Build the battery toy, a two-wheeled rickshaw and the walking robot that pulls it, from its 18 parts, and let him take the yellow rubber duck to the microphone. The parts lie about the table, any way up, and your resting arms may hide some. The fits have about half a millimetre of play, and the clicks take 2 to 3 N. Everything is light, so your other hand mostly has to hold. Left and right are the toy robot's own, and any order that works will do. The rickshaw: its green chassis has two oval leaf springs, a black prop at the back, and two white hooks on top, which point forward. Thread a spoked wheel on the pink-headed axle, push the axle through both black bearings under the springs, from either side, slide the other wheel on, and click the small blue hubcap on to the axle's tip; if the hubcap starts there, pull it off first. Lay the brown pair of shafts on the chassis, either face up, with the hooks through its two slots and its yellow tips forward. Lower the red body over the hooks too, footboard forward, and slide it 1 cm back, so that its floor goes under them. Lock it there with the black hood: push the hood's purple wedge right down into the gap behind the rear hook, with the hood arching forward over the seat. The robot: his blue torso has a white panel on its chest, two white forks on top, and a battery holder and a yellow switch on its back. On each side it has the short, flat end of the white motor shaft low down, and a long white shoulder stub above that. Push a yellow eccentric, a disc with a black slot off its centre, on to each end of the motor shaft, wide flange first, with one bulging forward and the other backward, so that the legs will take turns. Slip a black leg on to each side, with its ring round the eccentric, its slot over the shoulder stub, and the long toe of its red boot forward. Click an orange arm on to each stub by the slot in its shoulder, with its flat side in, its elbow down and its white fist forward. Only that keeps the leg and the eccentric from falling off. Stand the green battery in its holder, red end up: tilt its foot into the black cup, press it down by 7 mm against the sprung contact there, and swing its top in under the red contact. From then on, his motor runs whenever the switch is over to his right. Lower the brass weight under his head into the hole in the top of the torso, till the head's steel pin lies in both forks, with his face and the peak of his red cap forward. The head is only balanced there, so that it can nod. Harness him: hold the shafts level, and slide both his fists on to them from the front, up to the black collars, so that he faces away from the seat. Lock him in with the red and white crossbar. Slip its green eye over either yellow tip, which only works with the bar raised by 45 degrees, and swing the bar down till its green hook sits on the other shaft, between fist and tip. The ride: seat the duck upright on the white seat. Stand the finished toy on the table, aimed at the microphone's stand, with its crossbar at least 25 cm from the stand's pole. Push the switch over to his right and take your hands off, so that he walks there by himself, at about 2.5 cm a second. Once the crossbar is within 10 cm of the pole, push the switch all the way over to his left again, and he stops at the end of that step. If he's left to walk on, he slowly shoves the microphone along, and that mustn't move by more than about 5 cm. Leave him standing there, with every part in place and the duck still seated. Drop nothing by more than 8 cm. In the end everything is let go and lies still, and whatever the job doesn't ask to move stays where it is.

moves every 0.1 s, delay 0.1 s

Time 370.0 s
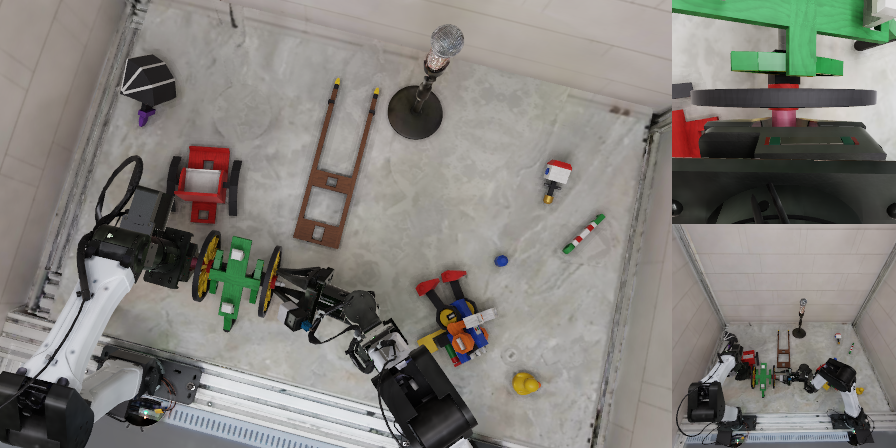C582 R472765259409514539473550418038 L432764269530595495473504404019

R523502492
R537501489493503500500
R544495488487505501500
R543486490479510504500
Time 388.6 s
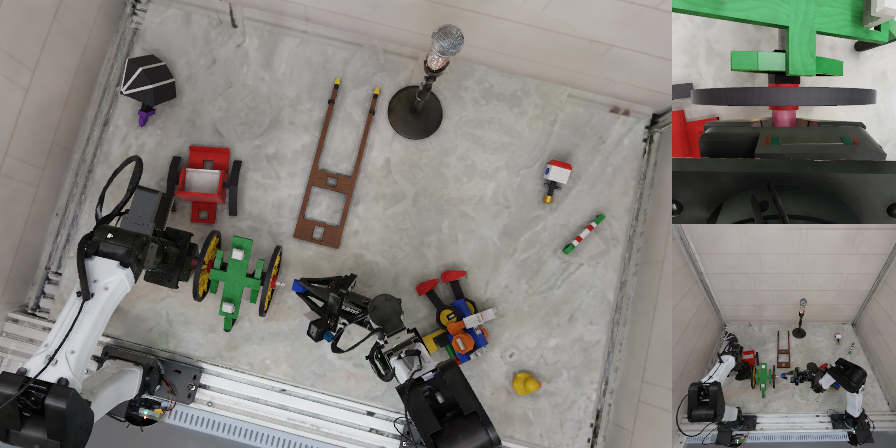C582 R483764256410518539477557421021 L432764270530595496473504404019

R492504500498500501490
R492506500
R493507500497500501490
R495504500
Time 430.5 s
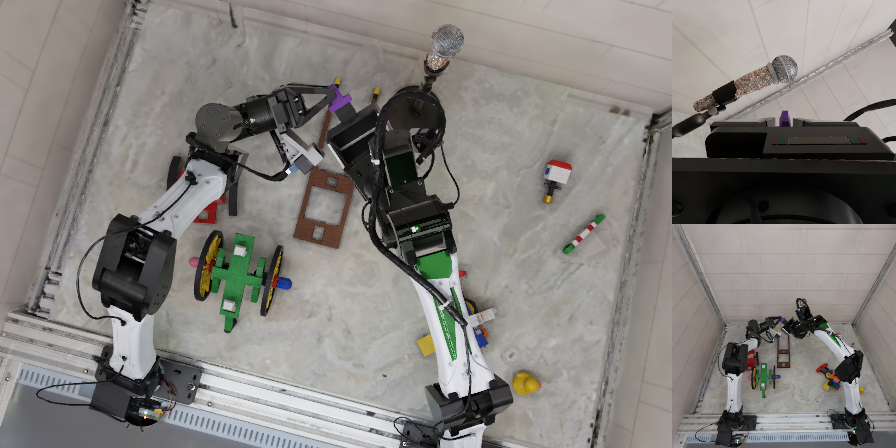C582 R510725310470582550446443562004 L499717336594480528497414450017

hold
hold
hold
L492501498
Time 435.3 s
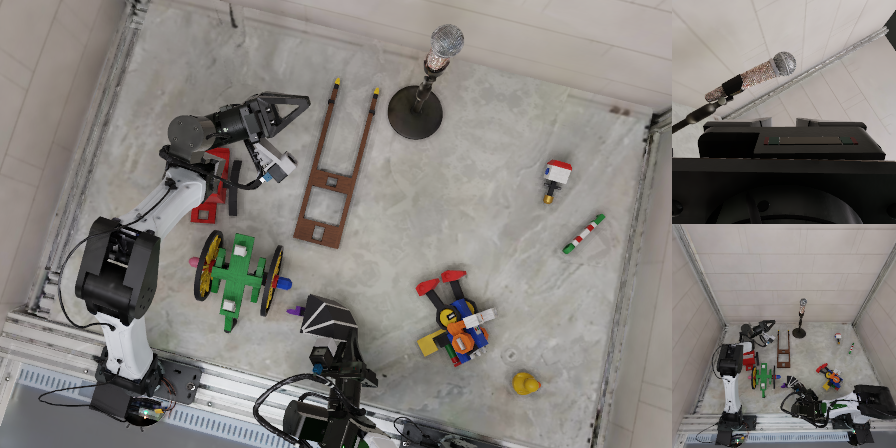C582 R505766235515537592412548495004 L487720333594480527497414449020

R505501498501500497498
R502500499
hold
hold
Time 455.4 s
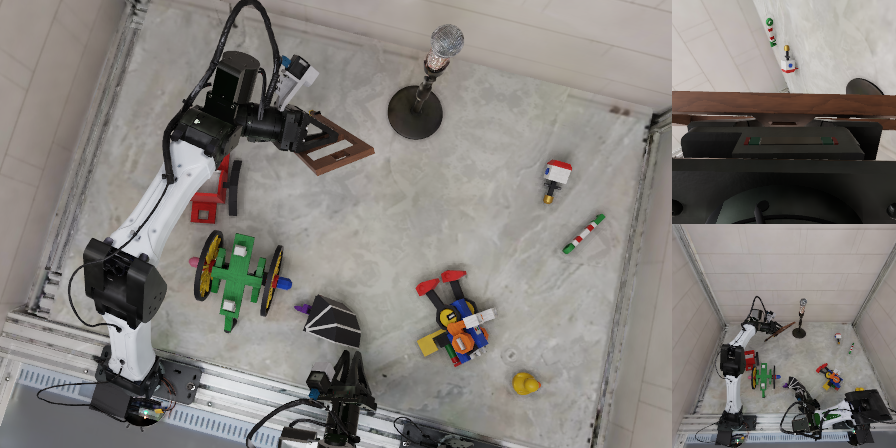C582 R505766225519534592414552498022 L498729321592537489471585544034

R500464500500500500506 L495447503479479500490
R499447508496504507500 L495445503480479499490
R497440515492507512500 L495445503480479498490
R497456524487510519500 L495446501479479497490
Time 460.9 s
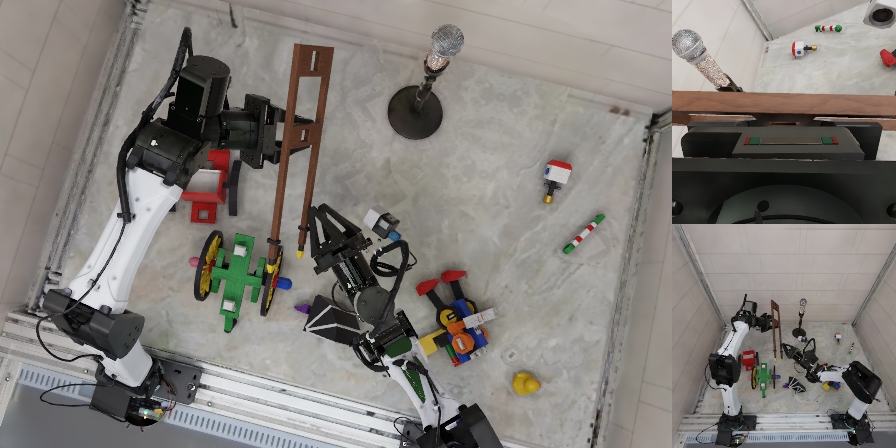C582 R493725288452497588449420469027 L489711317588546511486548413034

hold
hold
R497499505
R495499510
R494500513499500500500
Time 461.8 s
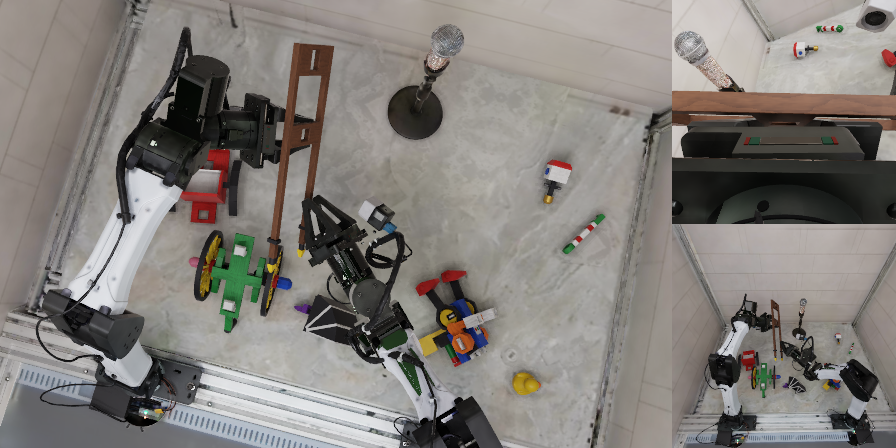C582 R490723291452494587450420467027 L489710317589545511486549414034

R497507508497500499500
R497507509497500499500
R498507508497500499500
R499508505497500499500
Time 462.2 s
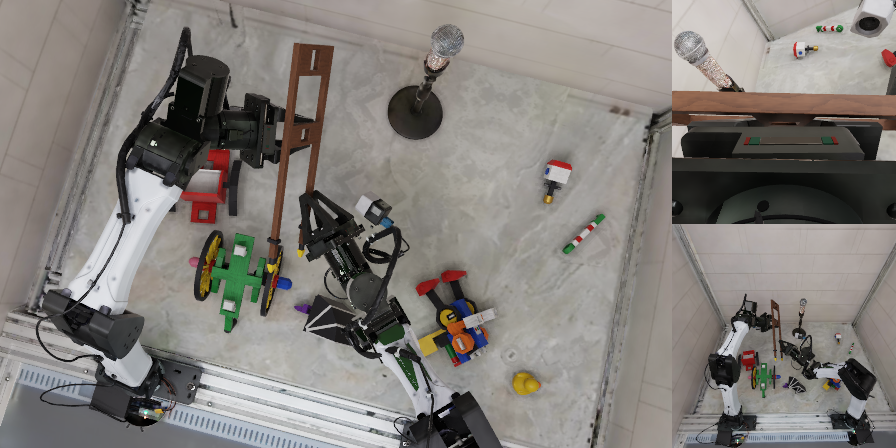C582 R489723294452494587450420467027 L489710317589545511486549414034

R500508503497500499500
R500508502497500499500
R500507502497500499500
R500507502497500499500
R500507501497500499500
R500507501
R500507501
R500507501
R500507501
R500506501
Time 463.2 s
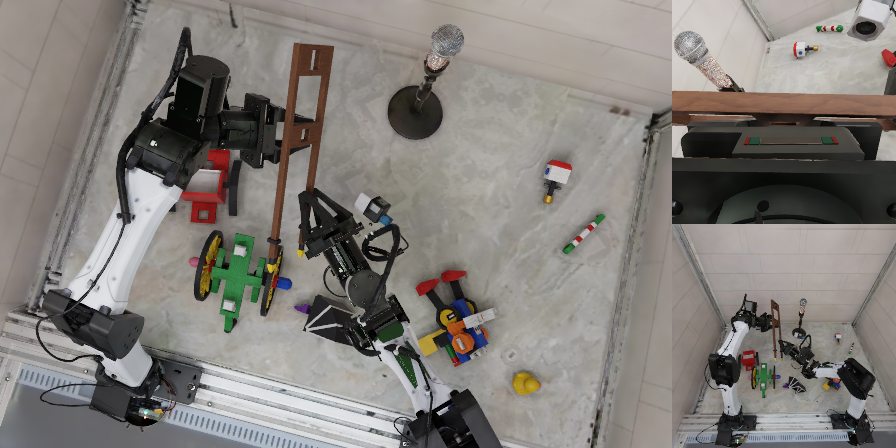C582 R489724294452495587450420468027 L489710317589545511486549414034

R500504501
R501503501
hold
hold
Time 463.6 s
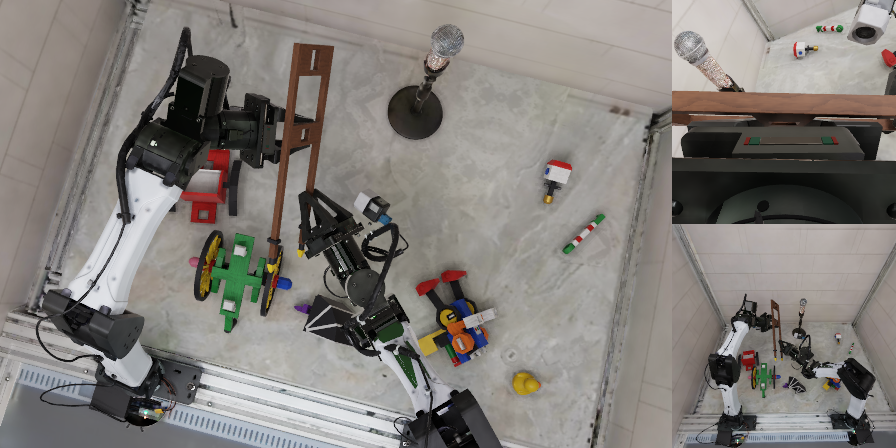C582 R489725294452497587449420469027 L489710317589545511486549414034

hold
hold
R500499500500500501473
R500499500500500501473
R500499500500500501490
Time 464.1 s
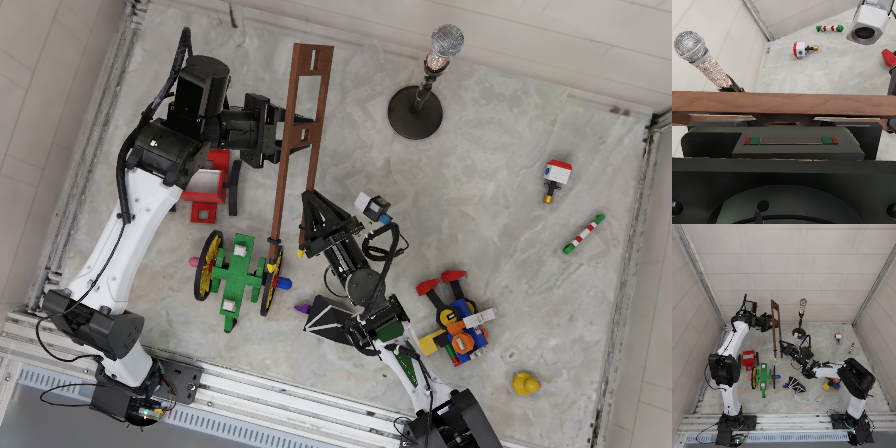C582 R489725294451497587449420469010 L489710317588545511486549414034

R500500500500500501492
R500500500500500501492
R500500500500500501492
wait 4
L500500500500500500514
hold
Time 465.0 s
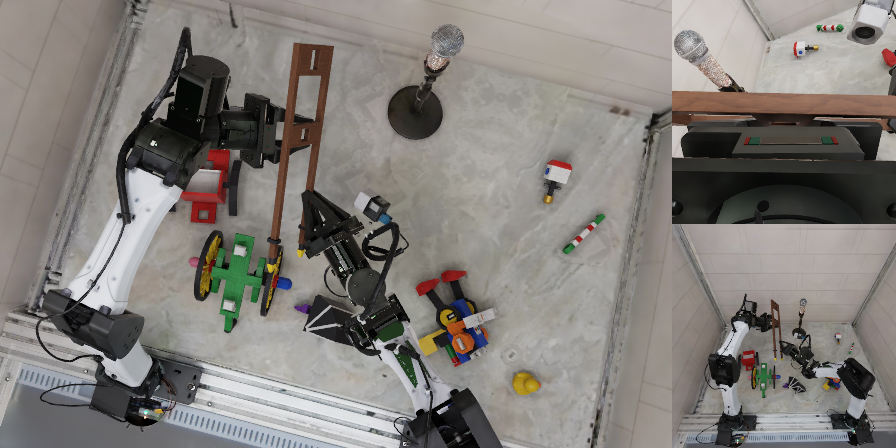C582 R489725294451497587449420469010 L489710317588545511486549414035

L500500500500500500496
R501498500 L500500499500500500488
R500497500 L500500499500500500494
R500498499
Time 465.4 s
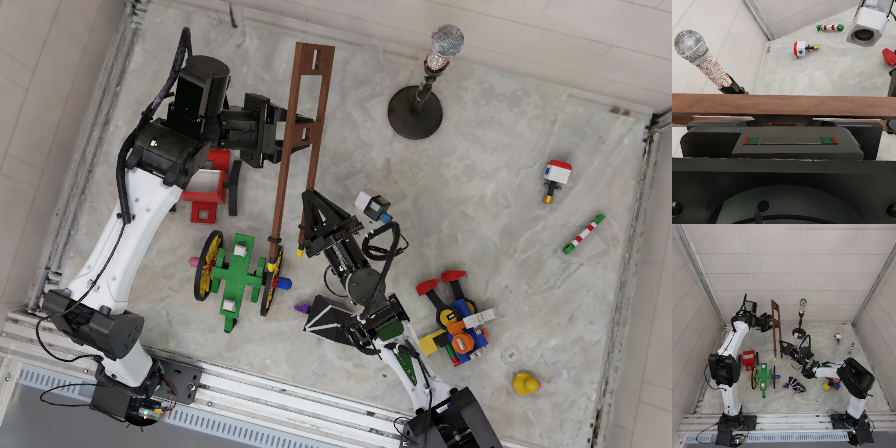C582 R489725295451497587450419470010 L489711317588545512486549414034

R500498499
R500498499
R500498499 L498499500500500500511
R500498499 L497499500500500500511
R500498500 L489494498499500500506
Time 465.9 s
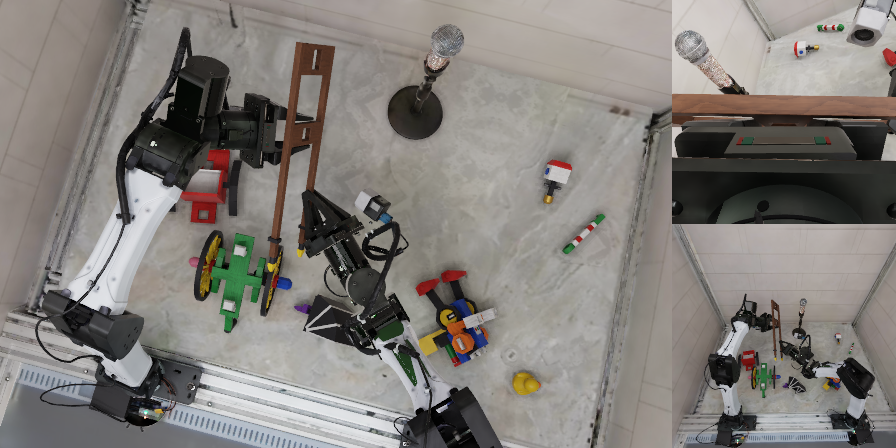C582 R489725295451497587450419470010 L489710317588545512486549414042

R500498500 L482490497
R517493501501504499491 L468488490501502504500
R534488503501508499491 L459488483505504507500
R558481505501513499491 L463502469512509515500
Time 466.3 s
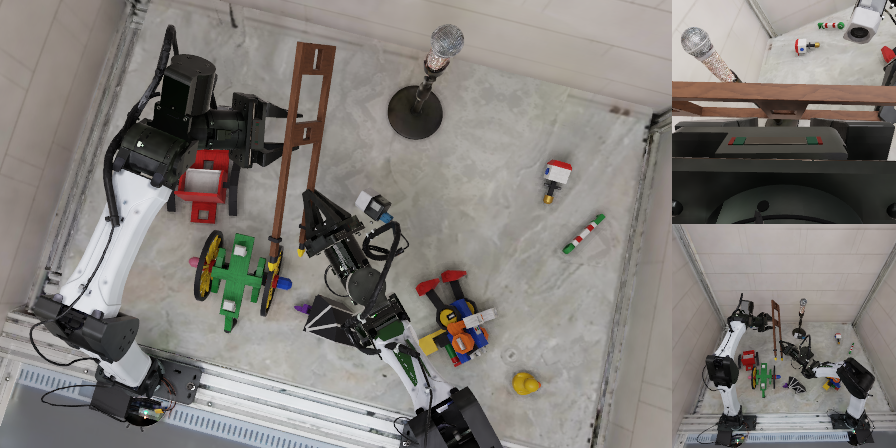C582 R491726295452498588450419471010 L483708317588547513487549414044

R574471504502515499491 L470517457517513522500
R582463504504517500491 L475535452520516528500
R582463504504517500491 L477545454522517532500
R579476506502517499491 L476547459523519533500
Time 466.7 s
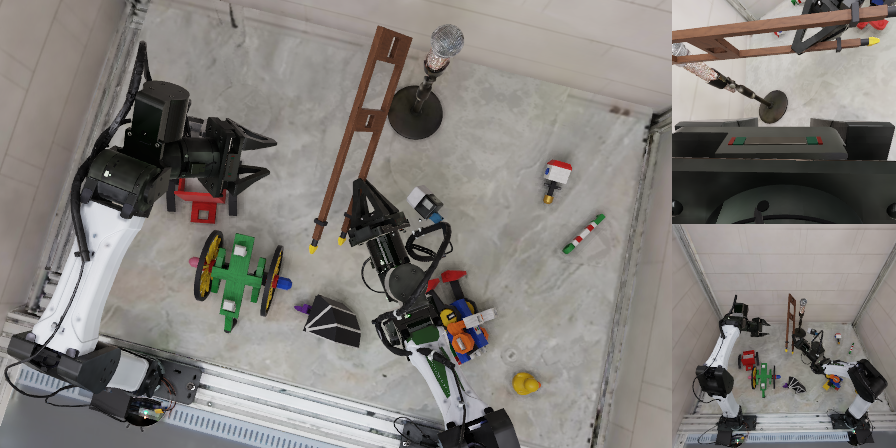C582 R514720299468498595445419480010 L474709304580558514469560426044

R577488508500516499491 L475545463525519534500
R575499512500516499491 L473542466525520534505
R572504515500515499491 L473540467526520534505
R563504516501513499491 L473538469526521533500
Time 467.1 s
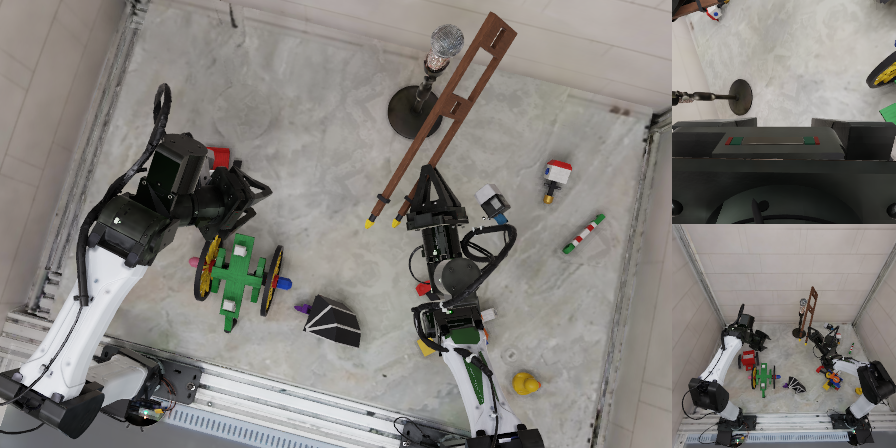C582 R541717303489498599442419492010 L469720289563576516439561450048

R555504518502512499491 L473537471526521533500
R544497516504509499491 L474534475526522532500
R537489514505508499491 L474533477526522532500
R528484510507506498491 L474532478526522532500
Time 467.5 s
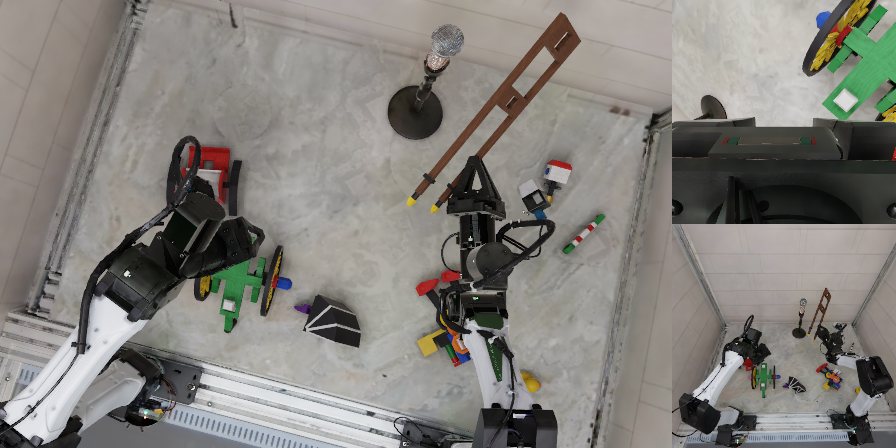C582 R560724309504503600442419505010 L463730275545586522415549481049

R522483508507504498491 L474531478526521533500
R512485505506502498491 L475527482526520531505
R506485503505501498491 L476524485525518530505
R501484502505500498491 L479523495521513525500
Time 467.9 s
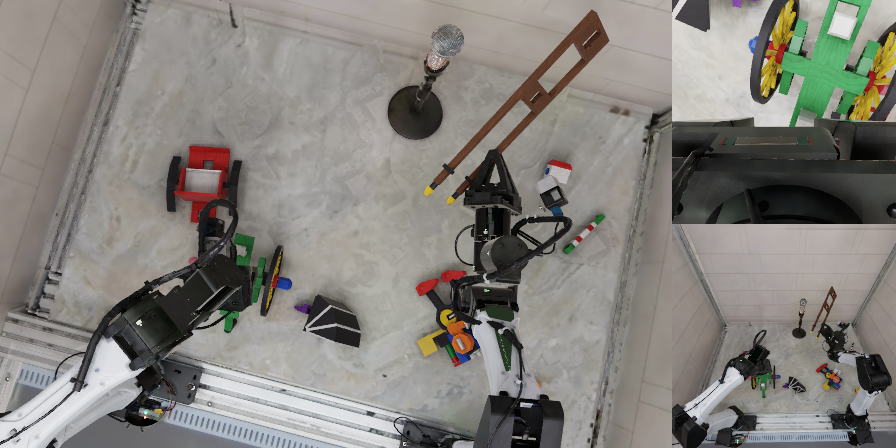C582 R567724311509502600442419507010 L458740262529590533404526513052

R499484501505500498491 L483523501518510522500
R499484501505500498491 L488522512513505516500
R499485501505500498491 L492519517509502511500
R499485501505500498491 L496511516507500507500
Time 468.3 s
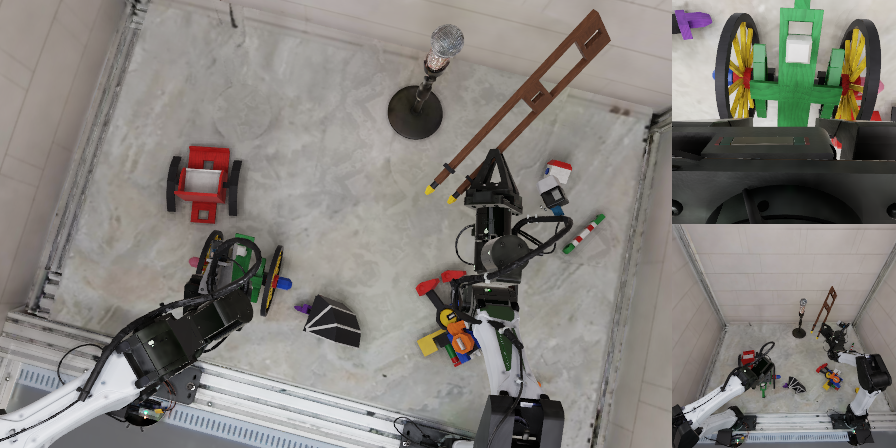C582 R567724311509502600442419507010 L455747259519588542404508527054

R499485501505500498491 L497506513505500506500
R499485501505500498491 L496505510504500507500
R499485501505500498491 L495506508502499507500
R500486501505500499491 L494507507502499507500
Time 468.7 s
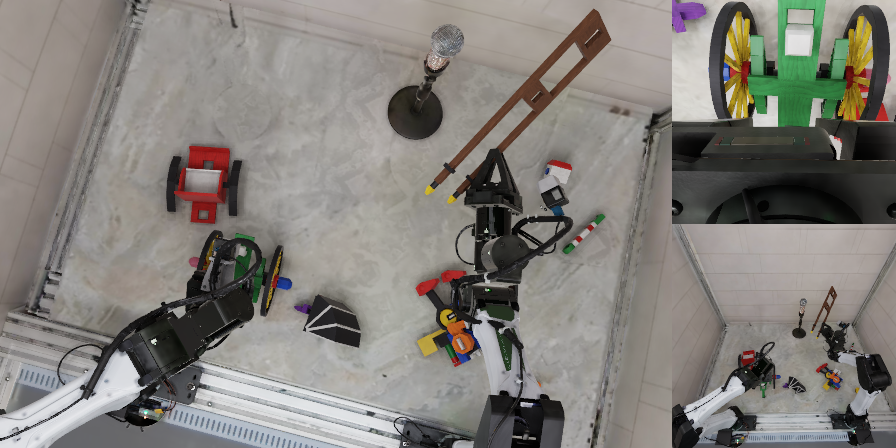C582 R567723311509501600442419506010 L455748261521587546404508528054

R500489500504500499491 L493507506501499507500
R500494500 L493507506501499507500
R499497500 L492507505501499508500
L493507505501499508500
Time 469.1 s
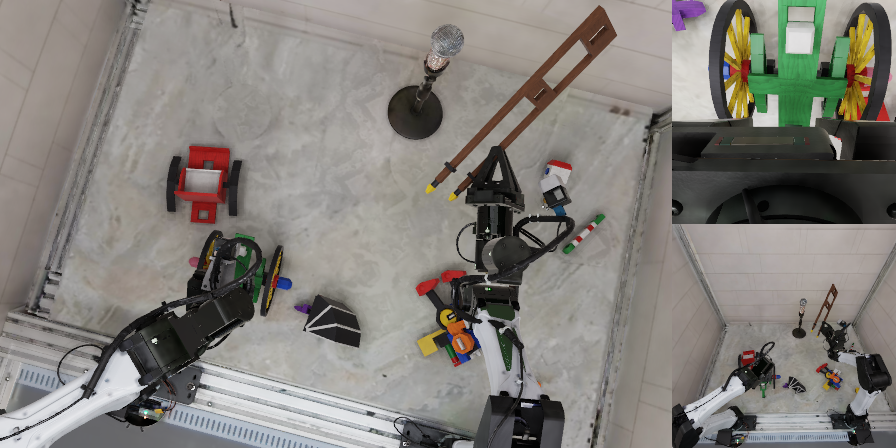C582 R567721311509498600441419503010 L456748262521586546404508528054

L493507505501499508500
L493507505501499508500
L493507505501499507500
L493507505501499507500
L494505504501499506500
L494504503501499505500
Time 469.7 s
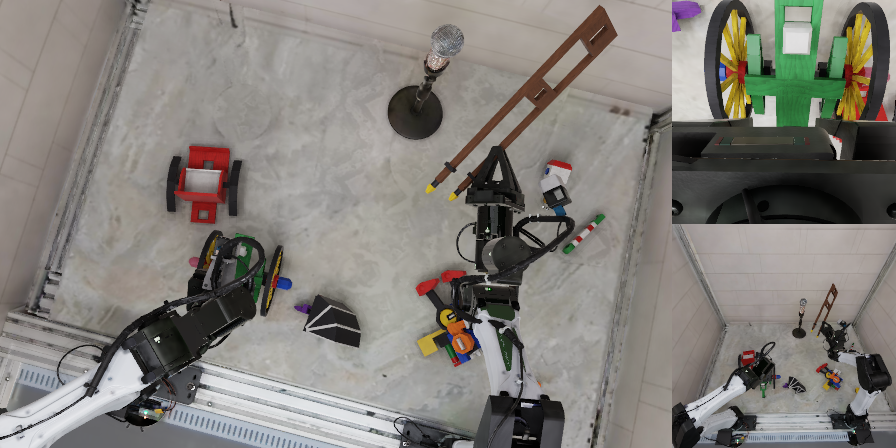C582 R567720311509497600441419503010 L455748262519587546404506528054

L494504503501499505500
L494505503500499505500
L495505503500499505500
L495505503500499505500
L495505503500499505500
L495504503500499505500
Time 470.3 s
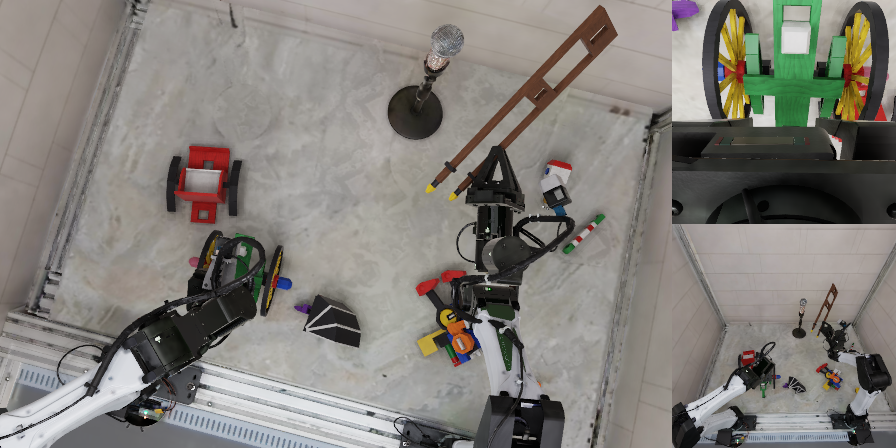C582 R567720311509497600441419503010 L455748262518587546404505528054

L495504502501500505500
L495503502501500504500
L495502502501500503500
L495502501500500503500
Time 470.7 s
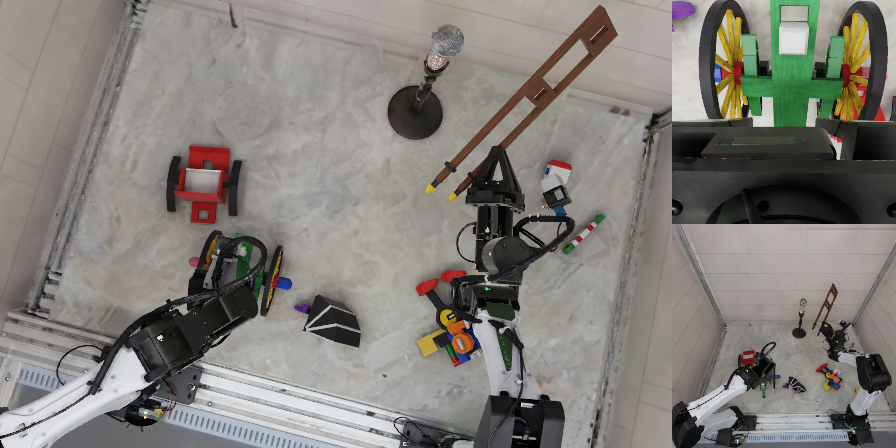C582 R567720311509497600441419503010 L455749262517587547404504528054

L496502501500500503500
L496508505500499503500
L497512509500499503500
L498516510
L500513508
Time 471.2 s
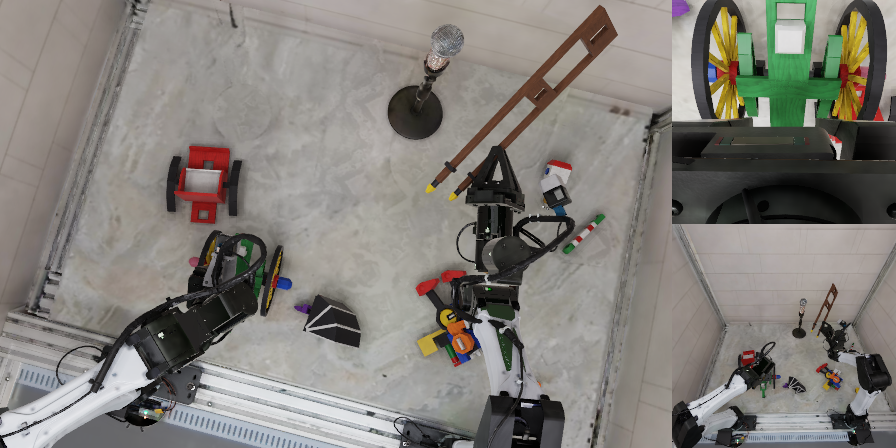C582 R567720311509497600441419503010 L454751264516587547404503527054

L501511507
L502509507
L501510506
L502511505
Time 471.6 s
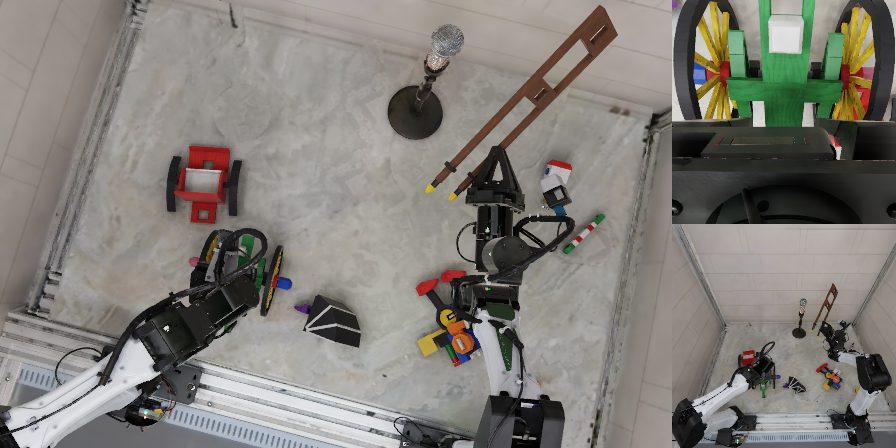C582 R567720311509497600441419503010 L454753266515587547404502526054

L502511505
L502511505
L502509503
L502507501
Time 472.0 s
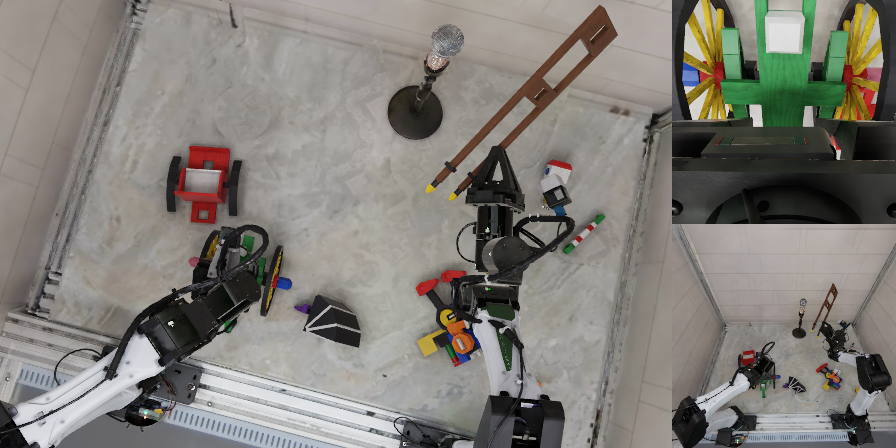C582 R567720311509497600441419503010 L455755268514587548403501526054

L501505500
L500505499
L500505499
L500505499
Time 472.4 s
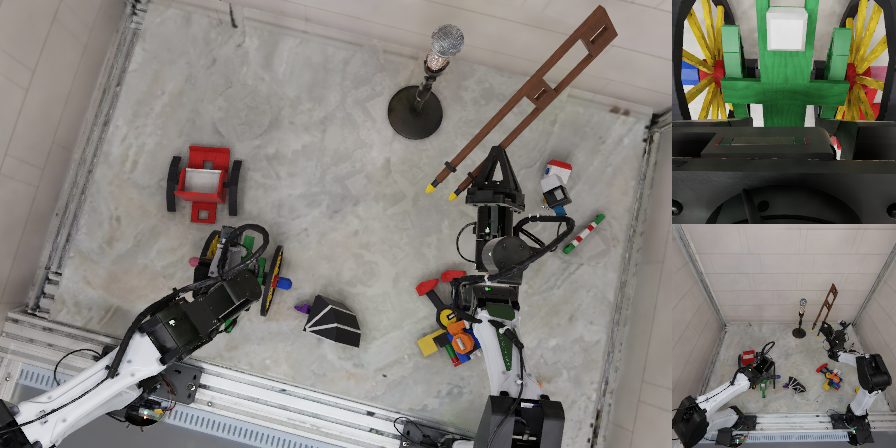C582 R567720311509497600441419503010 L455756268515586548404502526054

L500505499
L500505499
L500505499
L500505499
L500503499
L500502499
hold
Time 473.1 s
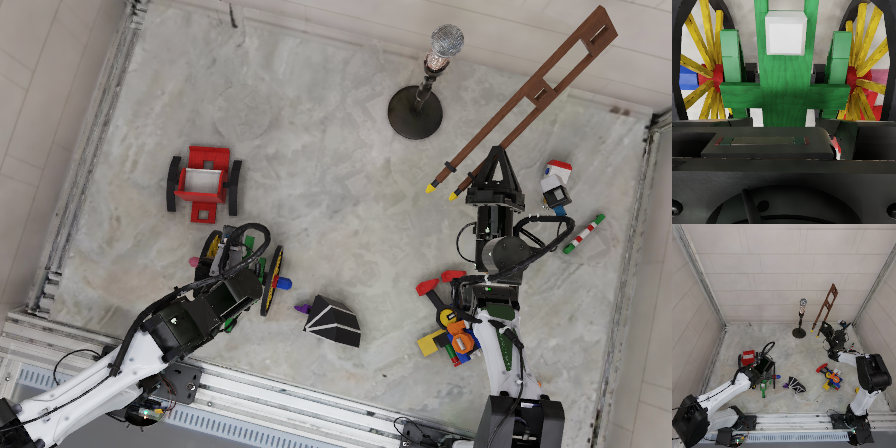C582 R567720311509497600441419503010 L455757268514587547404501527054

hold
L500501500500500500469
L500501500500500500469
L500501499500500500483
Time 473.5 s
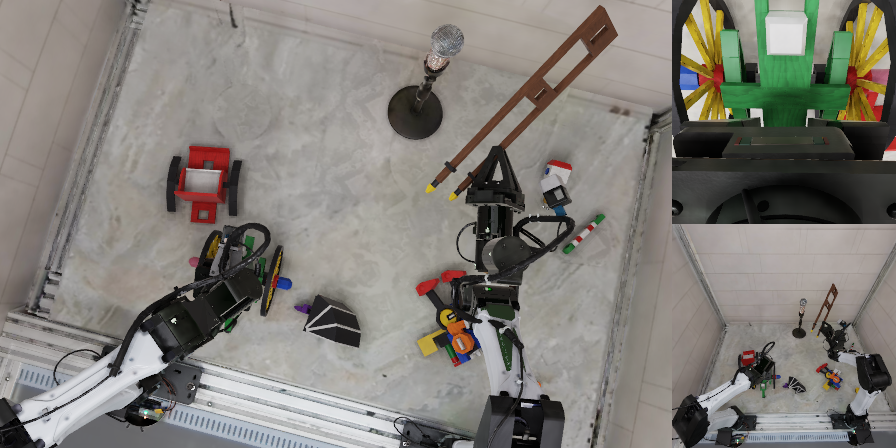C582 R567720311509497600441419503010 L455757268514587547404501527038

L499501499500500500488
L499501499500500500488
L499501499500500500488
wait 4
L500491500
L500482500
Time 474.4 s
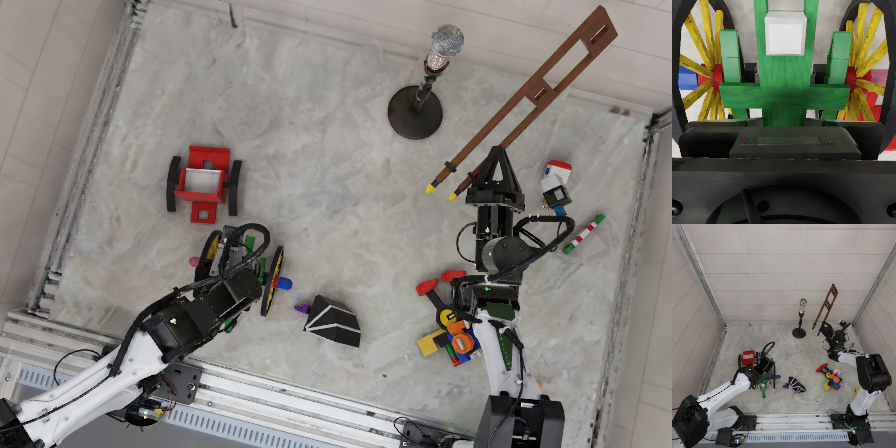C582 R567720311509497600441419503010 L455757268515587547404501527036

L503463500499503501490
L508444502499506502490
L522429506497516503490
L530426506495525506490
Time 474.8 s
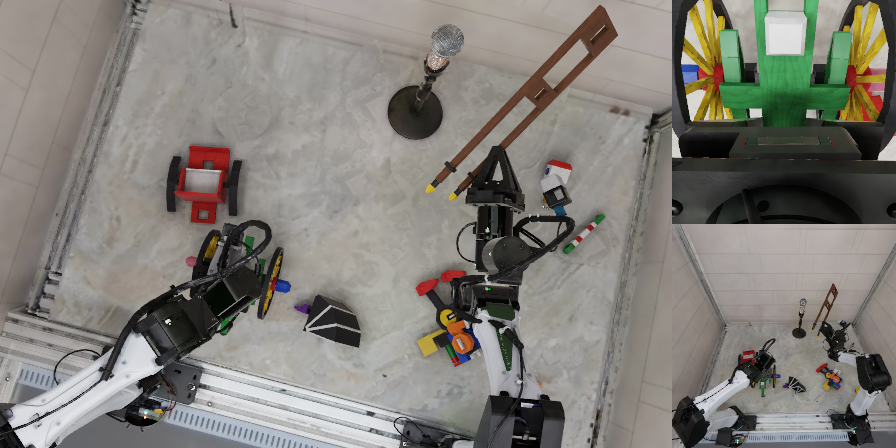C582 R567720311509497600441419503010 L457747268515588545405501531036

L534444504492532510490
L534460499491536512490
L534478497490539511490
L535486497491540510490
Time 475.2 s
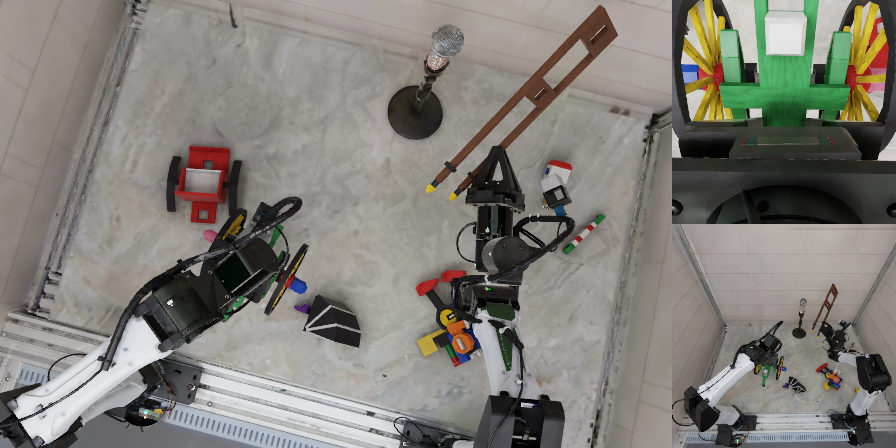C582 R567720311509497600441419503010 L469730272521591535417498556036

L537489498492541506490
L540488499494541503490
L541489500495541500490
L541489500495542498490
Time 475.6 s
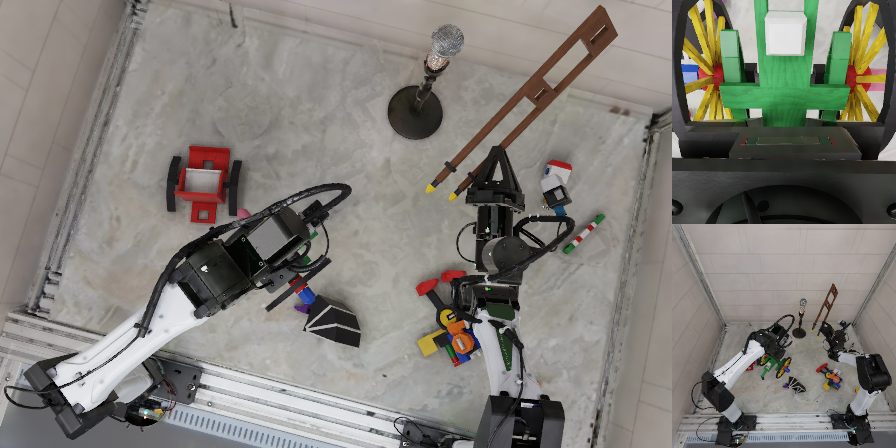C582 R567720311509497600441419503010 L481728274523596518444498583036

L540492500495542496490
L539493499496542494490
L538496498496542492490
L538497496497542490490
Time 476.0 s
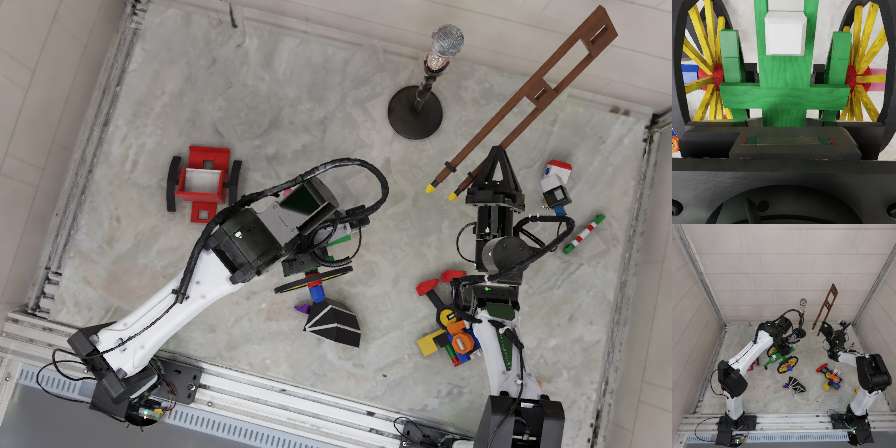C582 R567720311509497600441419503010 L493729277529596504479503598036

L538505496497542488490
L538513496497541486490
L538527496498539485490
L538536497498536484490
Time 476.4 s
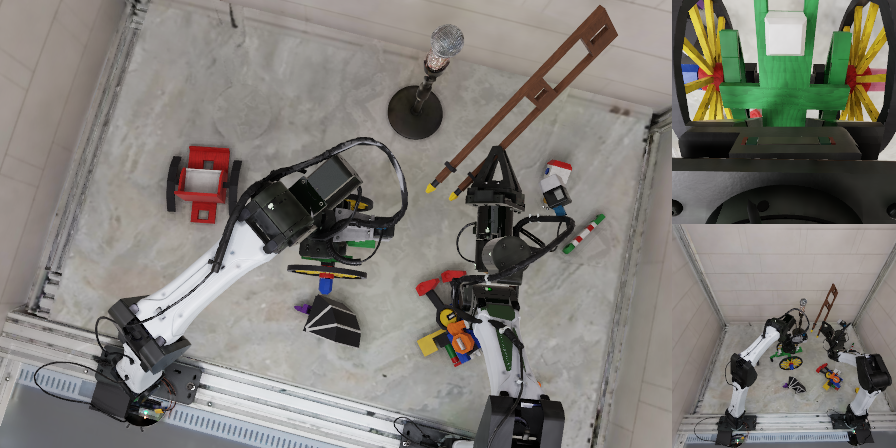C582 R567720311509497600441419503010 L504735278534593489518505598036

L533537497499528484490
L527535498499521485490
L519525498500513488490
L516515500500508489490
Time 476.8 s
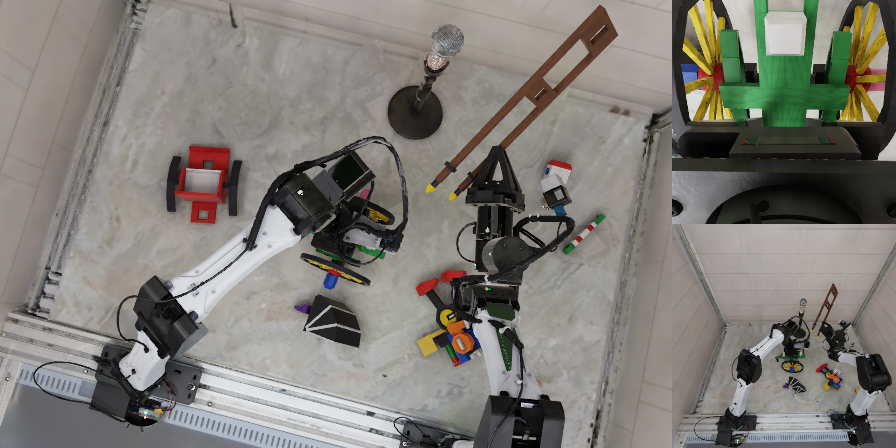C582 R567720311509497600441419503010 L510750278537590477542506591036

L514504501500505490490
L513496501499503492490
L511491500499502493490
L509490498498502494490
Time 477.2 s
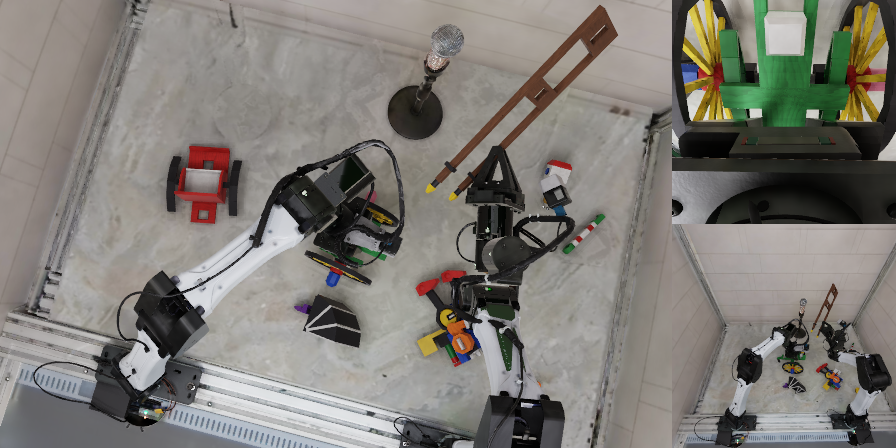C582 R567720311509497600441419503010 L511755278539589478546502589036

L508490498498502494490
L508491497497502495490
L507491497497502495490
L507491497497502495490
L508491497497502495490
L508491497497501495490
L508491497497501495490
L508491497497501495490
L507491497497501495490
L507491497497501495490
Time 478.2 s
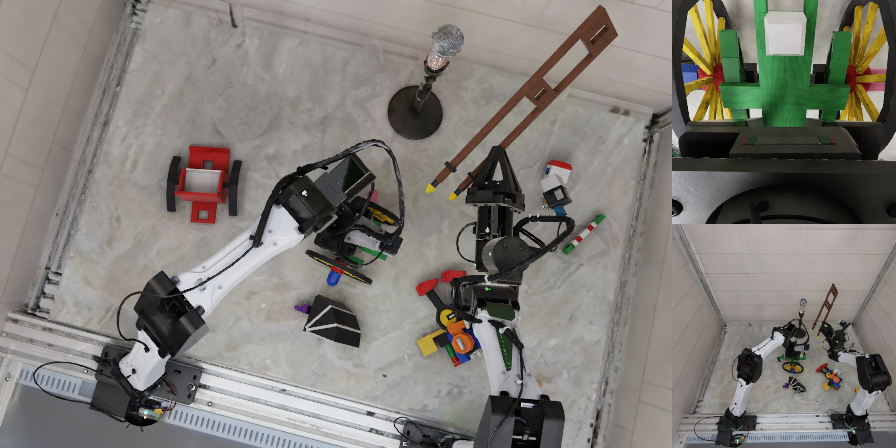C582 R567720311509497600441419503010 L512755279539589478546501589036

L506492498497501496490
L506492498498501496490
L506492499498501496490
L506492499498501496490
